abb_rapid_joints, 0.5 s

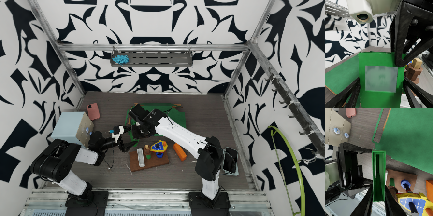R joints 52 106 101 -60 -4 35, 266 56 205, 20 37 -91, 34 -89 -29, 20. L joints -15 94 18 73 53 3, 288 93 163, 39 -92 -4, -92 -39 -1, 89. Camera -114 -63 914, 62 0 -78, 1 -100 1
T_ROB_R: MoveAbsJ [52.1,106.5,101.3,-59.8,-3.6,34.8], vmax, fine, tool0;
T_ROB_R: g_MoveTo 20.0;
T_ROB_L: MoveAbsJ [-14.9,94.2,18.0,73.5,52.6,3.4], vmax, fine, tool0;
T_ROB_L: g_MoveTo 89.1;

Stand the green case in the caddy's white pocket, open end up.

T_ROB_R: MoveAbsJ [52.0,106.4,101.9,-60.4,-4.0,34.7], vmax, fine, tool0;
T_ROB_R: g_MoveTo 0.0;
T_ROB_L: MoveAbsJ [-6.8,86.1,13.6,64.0,61.5,6.2], vmax, fine, tool0;
T_ROB_L: g_MoveTo 90.6;
